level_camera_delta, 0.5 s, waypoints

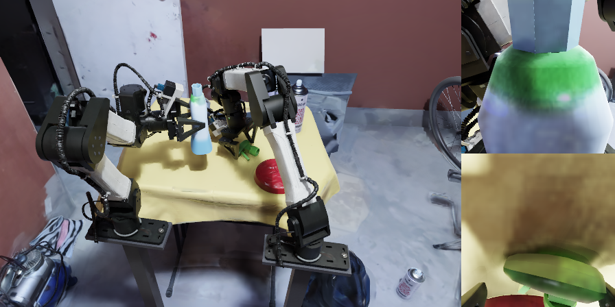R 41 693 827, 24 96 -15, 56 -1 83, 94. L -88 522 755, 98 4 19, 19 0 -98, 70. Camera 721, 0 66 76, 100 0 0

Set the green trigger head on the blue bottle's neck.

R496510511509501502501 L500500499499499501459
